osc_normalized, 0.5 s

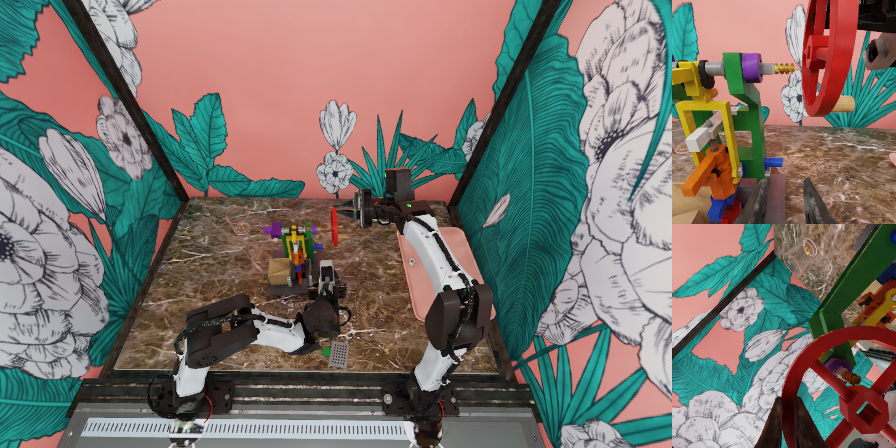R 414 -72 315, 27 90 -34, -71 -5 -70, 10. L 305 -40 190, 100 8 5, 8 -100 1, 28. Camera -122 -60 910, 63 -1 -78, 1 -100 2

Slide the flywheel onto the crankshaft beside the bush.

[-0.001, 0.057, -0.004, -0.002, -0.002, -0.006, 1.00, 0.000, 0.000, 0.000, 0.000, 0.000, 0.000, 0.40]
